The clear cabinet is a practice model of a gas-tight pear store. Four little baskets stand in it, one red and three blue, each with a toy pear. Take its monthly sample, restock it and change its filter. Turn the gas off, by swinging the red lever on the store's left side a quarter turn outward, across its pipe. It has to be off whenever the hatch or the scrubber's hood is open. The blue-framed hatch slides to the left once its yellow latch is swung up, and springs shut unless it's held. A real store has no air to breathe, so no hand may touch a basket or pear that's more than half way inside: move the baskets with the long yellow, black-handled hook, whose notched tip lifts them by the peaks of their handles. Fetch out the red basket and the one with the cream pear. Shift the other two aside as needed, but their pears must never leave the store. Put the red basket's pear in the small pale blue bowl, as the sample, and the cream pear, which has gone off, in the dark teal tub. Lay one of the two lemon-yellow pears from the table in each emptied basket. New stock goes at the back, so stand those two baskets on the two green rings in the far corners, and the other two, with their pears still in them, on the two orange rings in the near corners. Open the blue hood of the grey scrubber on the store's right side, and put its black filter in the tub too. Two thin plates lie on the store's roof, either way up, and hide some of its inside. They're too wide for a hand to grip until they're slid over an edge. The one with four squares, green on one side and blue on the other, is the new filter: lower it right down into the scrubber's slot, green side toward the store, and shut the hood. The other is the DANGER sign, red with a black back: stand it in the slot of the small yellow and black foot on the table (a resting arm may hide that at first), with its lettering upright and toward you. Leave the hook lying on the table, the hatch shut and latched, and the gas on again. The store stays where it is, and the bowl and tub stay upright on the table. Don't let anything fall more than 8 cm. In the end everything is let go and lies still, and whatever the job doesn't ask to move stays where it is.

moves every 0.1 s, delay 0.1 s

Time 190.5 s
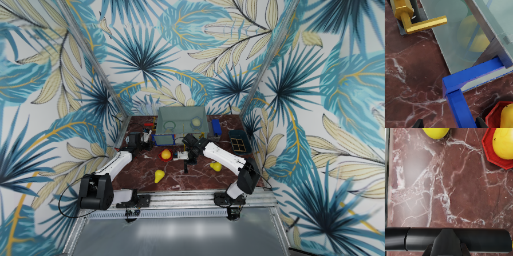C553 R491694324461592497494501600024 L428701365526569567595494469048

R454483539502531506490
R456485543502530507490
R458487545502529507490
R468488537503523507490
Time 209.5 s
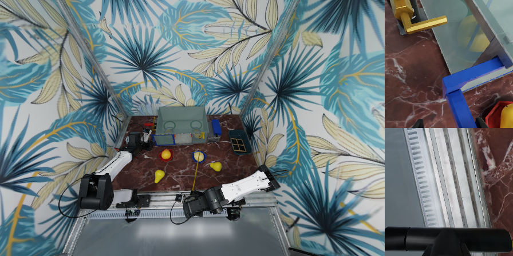C553 R502694266463593508519499598024 L428701365526569567595494469048

R505498506503501499490
R505498506503501499490
R505498506
R505498506
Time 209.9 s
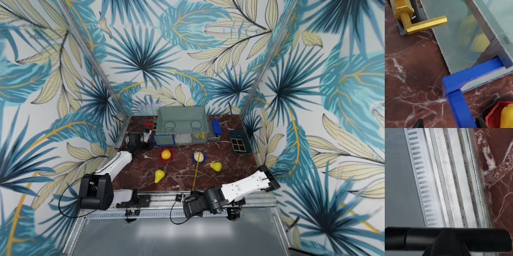C553 R502694266463593508520499598024 L428701365526569567595494469048

R505498506
R505498506
R504498505
R502499504
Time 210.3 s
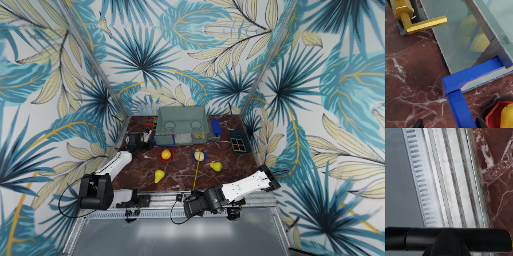C553 R503694266464593509520498598024 L428701365526569567595494469048

R501499503
R500499503
R500499503
R500499503
R500499503
R500499503
R500499502
hold
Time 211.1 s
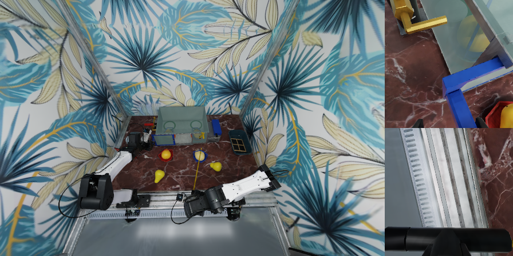C553 R503694267464593510520497598024 L428701365526569567595494469048

hold
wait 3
R498504501499499501490
R497508503
R497514502498499502490
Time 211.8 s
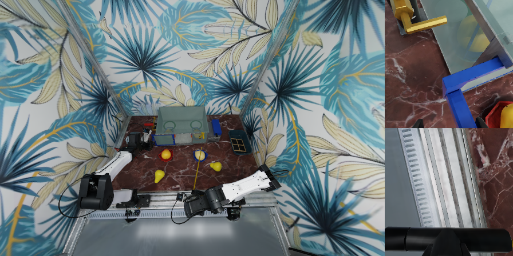C553 R503694267464593511520496598024 L428701365526569567595494469048

R498517501498498501490
R498514499497498501490
R496510497497498502490
R496509495496498502490
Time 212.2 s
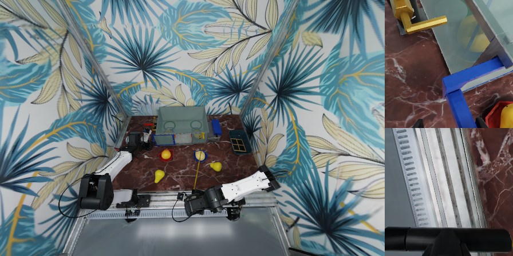C553 R504698269464593511521496598024 L428701365526569567595494469048

R498511495496498501490
R499512495496498500490
R498512495496499500490
R497509494496499501490
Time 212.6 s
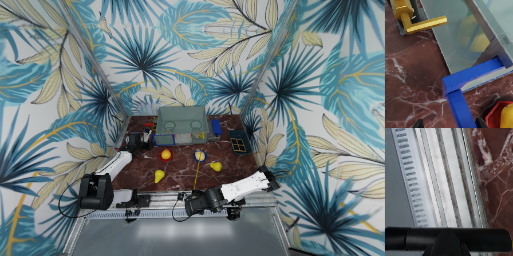C553 R504700269464593511520496598024 L428701365526569567595494469048

R497507494496499501490
R498506494496499501490
R498506495496499500490
R499505495496499500490
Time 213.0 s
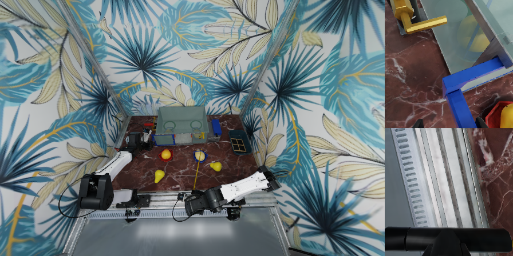C553 R504701269463592511520497598024 L428701365526569567595494469048

R499505495496499500490
R499505495496499500490
R499505495496499500490
R499505495496499500490
R499505495496499500490
R499504495496499500490
R499502496497499500490
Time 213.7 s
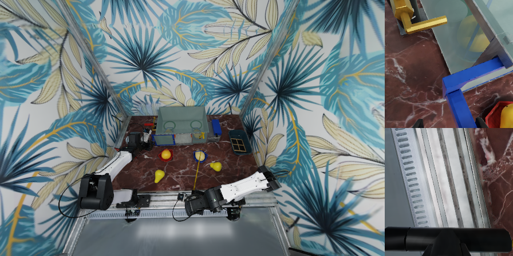C553 R504702268463593510520498598024 L428701365526569567595494469048

R499501497
R499501498
R499501498
hold
